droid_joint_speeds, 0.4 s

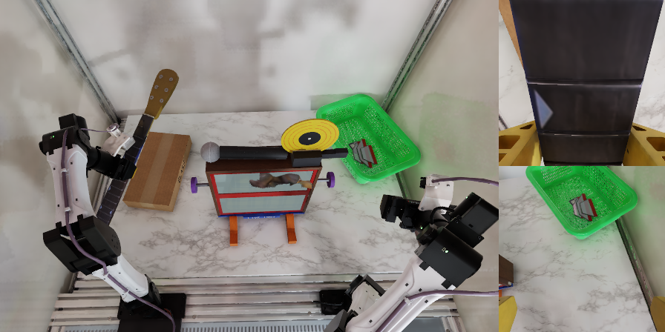R joints -47 49 81 -79 -27 -26, 176 -383 343, 75 -15 -65, -20 -98 -1, 92. L joints 22 102 106 -82 20 47, 358 381 235, 31 -26 -92, -47 -88 9, 46. Camera -104 1 986, 52 0 -85, -2 -100 -1

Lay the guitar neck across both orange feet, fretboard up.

[0.00, 0.00, 0.00, 0.00, 0.00, 0.00, 0.00, -0.07, -0.35, -0.06, -0.11, 0.28, 0.19, 0.62]
